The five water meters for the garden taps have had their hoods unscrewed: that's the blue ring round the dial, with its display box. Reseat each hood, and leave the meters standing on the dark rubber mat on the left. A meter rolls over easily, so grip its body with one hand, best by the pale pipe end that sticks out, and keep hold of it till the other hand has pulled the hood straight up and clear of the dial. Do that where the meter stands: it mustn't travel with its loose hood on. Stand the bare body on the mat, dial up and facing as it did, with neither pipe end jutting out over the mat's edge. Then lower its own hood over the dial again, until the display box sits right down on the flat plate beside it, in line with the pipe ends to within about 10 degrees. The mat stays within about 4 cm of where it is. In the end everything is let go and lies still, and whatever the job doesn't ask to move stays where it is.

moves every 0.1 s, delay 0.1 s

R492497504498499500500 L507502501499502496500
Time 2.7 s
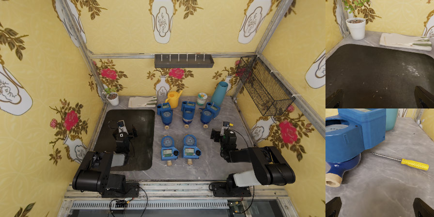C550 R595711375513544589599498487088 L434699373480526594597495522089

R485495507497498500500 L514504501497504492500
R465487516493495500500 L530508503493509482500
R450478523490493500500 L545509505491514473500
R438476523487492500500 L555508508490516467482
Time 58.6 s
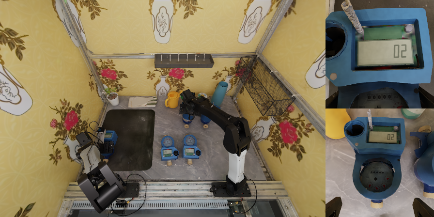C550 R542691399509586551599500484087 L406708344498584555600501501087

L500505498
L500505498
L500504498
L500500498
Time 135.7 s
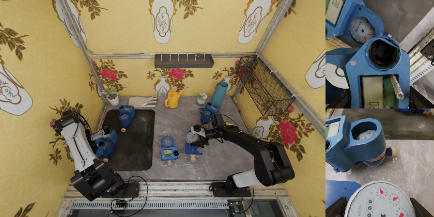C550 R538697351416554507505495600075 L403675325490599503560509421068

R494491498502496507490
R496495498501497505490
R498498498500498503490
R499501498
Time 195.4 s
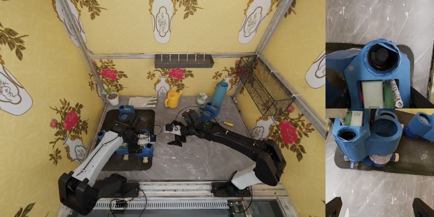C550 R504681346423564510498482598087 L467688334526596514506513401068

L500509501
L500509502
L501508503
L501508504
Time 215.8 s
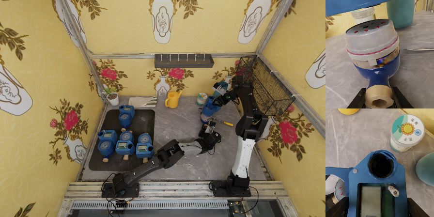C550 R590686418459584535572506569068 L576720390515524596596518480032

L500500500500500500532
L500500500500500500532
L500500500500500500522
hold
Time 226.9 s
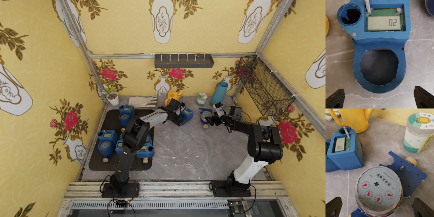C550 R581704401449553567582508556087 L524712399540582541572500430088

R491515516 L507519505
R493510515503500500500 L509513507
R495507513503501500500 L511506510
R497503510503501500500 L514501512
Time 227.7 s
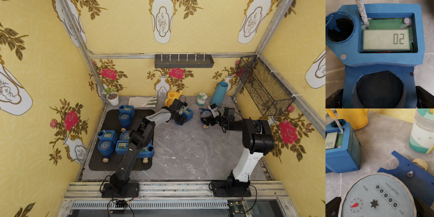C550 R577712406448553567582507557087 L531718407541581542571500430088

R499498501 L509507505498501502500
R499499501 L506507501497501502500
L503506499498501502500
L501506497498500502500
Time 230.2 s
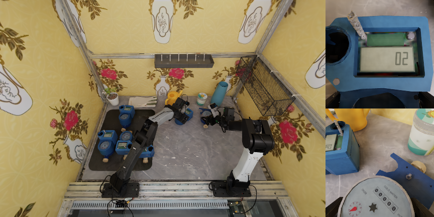C550 R576711407449552568582506557078 L534720410539582541572501430086

R501466494 L500478499
R501452492 L501469500
R500438492 L502462502
R499431496504499501490 L504459505504500497490
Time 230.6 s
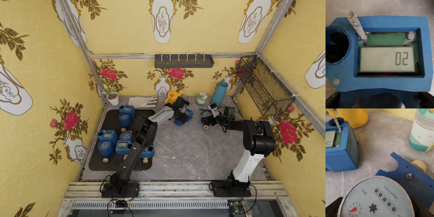C550 R577710404450557565582508557078 L533718408537585537571500430086

R499426502508499502490 L505460507505500496490
R499430509512498502490 L505466507505500496490
R498433514516498502490 L505471507506500495490
R498435517519498502490 L505476508506500495490
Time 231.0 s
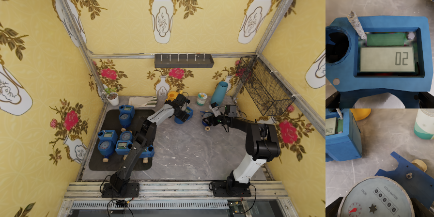C550 R577707399450564559583515554078 L533713407536586536571499430086

R497435518520498501490 L506478508506500495490
R498435518520498501490 L505478508506500495490
R498436519520498501490 L506478508506500495490
R499438519520497501490 L505478508506500495490
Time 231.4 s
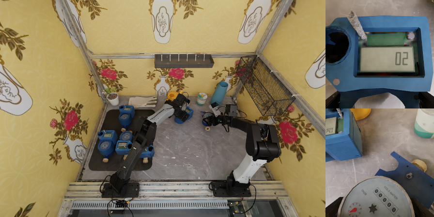C550 R577706399451564558583515553078 L533713407536586536571499430086

R498444519519497501490 L505479507506500496490
R497458513515497501490 L504480506505500496490
R497476508510497501490 L502482504504500497490
R498492504505498501490 L501484502503500498490
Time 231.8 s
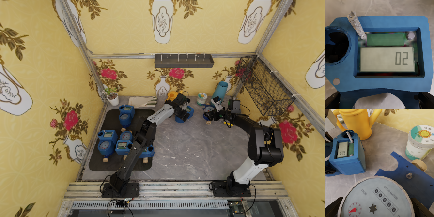C550 R577692403449555566582508556078 L534711409538584538571500430086

R500501502 L500486501
R501504502 L500491501
R502504502 L500498500
R501504502 L499504500
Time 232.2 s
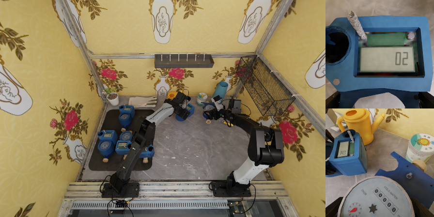C550 R576690403448553567581507558078 L534707409540582541571500430086

R501505501 L499505500
R500506500 L499505499
R500506500 L499505499
R500506499 L499505499
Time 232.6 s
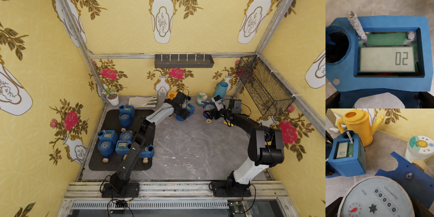C550 R576690404448552568581506558078 L534706409540582541571500430086

R500507499 L499505500
R500507499 L499505500
R500506499 L499505500
R500506499 L499505500
R500504499 L499504500
R500503499 L500504500
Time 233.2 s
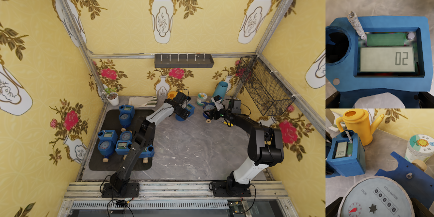C550 R576691404448552567581507558078 L534706409540582541571500430086

R500502499 L500504500
R500502499 L500504500
R500502499 L500503501
R500502499 L500503500
R501502499 L500503501
R501502499 L500503501
L500503501
L500503500
L500502500
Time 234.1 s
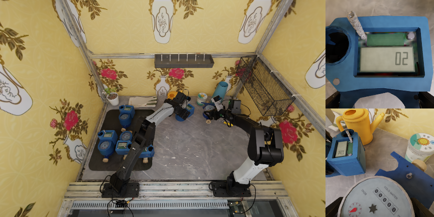C550 R576691404448553567581507558078 L534707409540582540571500430086

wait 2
R491496499 L491497499500498500490
R482492497 L481493498500496500490
R461484495 L456483494499492500490
R441475492 L434464492501487500490
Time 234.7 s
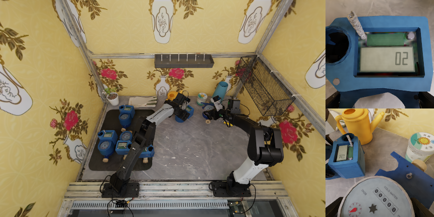C550 R574692404449554567582507557078 L532712407538585538571499430086

R428467490 L418438498505482497490
R427458490503501502490 L415422505509480495490
R433456494504504502490 L417423505510481495490
R439456501504507501490 L418437498507482497490
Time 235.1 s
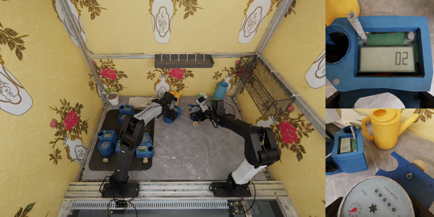C550 R548691398444557560577509563078 L507702404530586540582498442086

R440457507506509501490 L416453490503482500490
R438461511506509501490 L414462485500482501490
R434473514505509501490 L412464481499482502490
R434486514503509500490 L411462480499482502490
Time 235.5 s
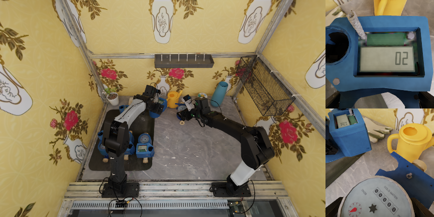C550 R524683396443555561576508564078 L481687404523584549591499459086

R435495513502509499490 L413460479499483502490
R436497512502509499490 L415461477498483502490
R436494514503509500490 L424464477498486502490
R436490515505508501490 L433464479499488502490
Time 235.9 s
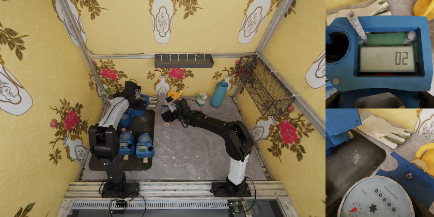C550 R499688395443559557575509565078 L452678401512585551598499479086

R438488515506508502490 L449466482500492502490
R441488515506508502490 L462469483501494501490
R449489514506509502490 L480476485
R456489513505509501490 L493483487
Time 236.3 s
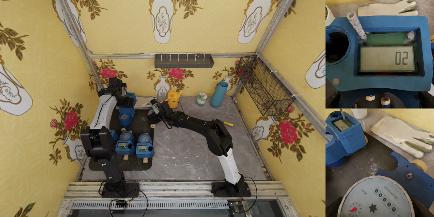C550 R475694395442559556574509567078 L435672399504586551600501492086

R468488512505509501490 L500485488
R477487513505509501490 L502484490503502500490
R490487514506509501490 L502484492503502500490
R497488514506509501490 L502483492503502500490
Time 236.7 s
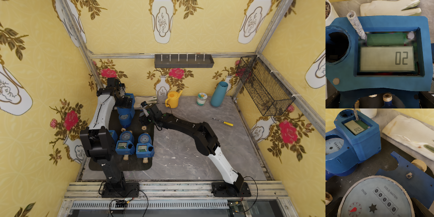C550 R461699394442560555573510567078 L433672398503587549600501492086

R503485515507509501490 L501485493503501499490
R504481515507509502490 L501489496
R503476514508509502490 L500495499
R503473514508508503490
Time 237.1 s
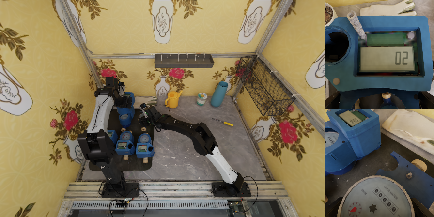C550 R461703394443562555574509567078 L434667396504585552600501490086

R503473514508508503490 L498504501
R502473513508508503490 L498504501
R502473513508508503490 L498503501
R502473513508508503490 L499503501
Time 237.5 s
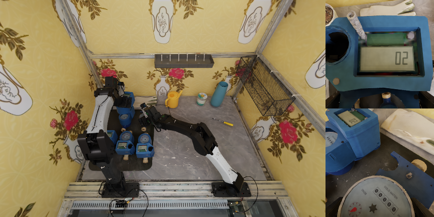C550 R461703395444562555575509566078 L434667395505585552600500491086

R502473512508507503490 L500503501
R501474511507505503490 L500503502
R500478508506504503490 L500503501
R499482505504502503490 L500503501
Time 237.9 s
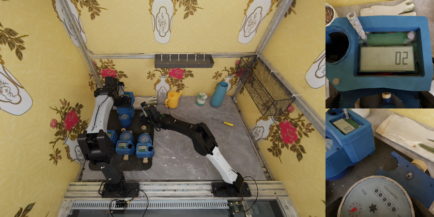C550 R462701397446559560578507563078 L434667395505585552600500491086

R499488502503501502490 L500503501
R500492500 L500503501
R500494499 L500503501
R500494499 L500503501
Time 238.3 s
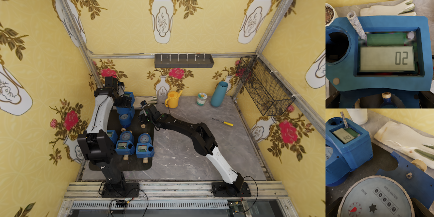C550 R462698398447557563579506561078 L434667395505585552600500491086

R500495499 L500503501
R500495499 L500503501
R500495499 L500502501
R500495499
R500496499
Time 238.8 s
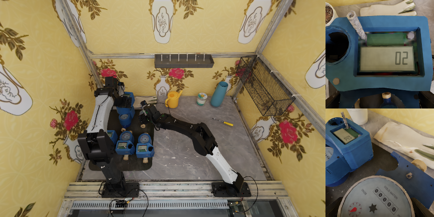C550 R461698398447557563579506562078 L434667396505585552600500491086

R500496499
R500496499
R500496499
R500496499
R500496499
R500496499
R500497499
R500498499
hold
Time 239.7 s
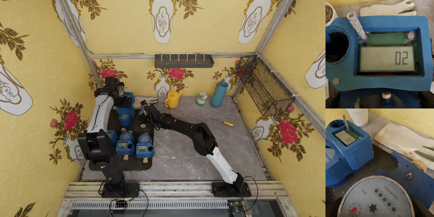C550 R461697398446556563579506562078 L434667396505586552600500491086

R501503499
R501504500
R501504500
R501515500
R501525500
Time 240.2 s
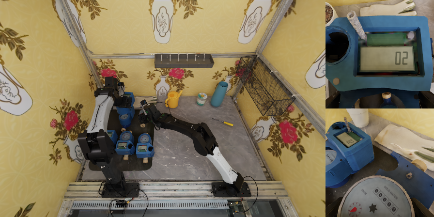C550 R461696398446555563578506562078 L434667396505586552600500491086

R501535500
R501539500
R500535501
R498531502
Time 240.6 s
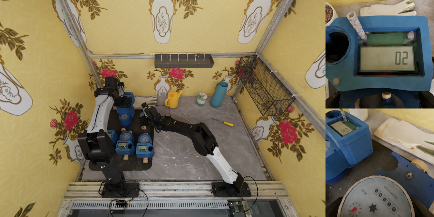C550 R462703397446556563578506562078 L434667396505586552600500491086

R498529502
R498531502
R499535501498500498490
R500539501497500496490
